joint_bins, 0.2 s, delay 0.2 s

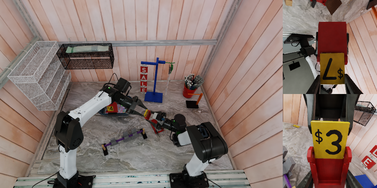R joints 11 96 20 73 -49 -23, 316 -111 160, 49 87 -3, 82 -45 36, 50. L joints -34 117 105 -51 58 -99, 306 -77 228, -28 -84 -47, 82 -46 33, 39. Camera -114 -51 893, 64 -2 -77, -3 -100 0

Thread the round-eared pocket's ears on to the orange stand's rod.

129 127 128 128 129 128 123 128 127 126 129 127 128 94
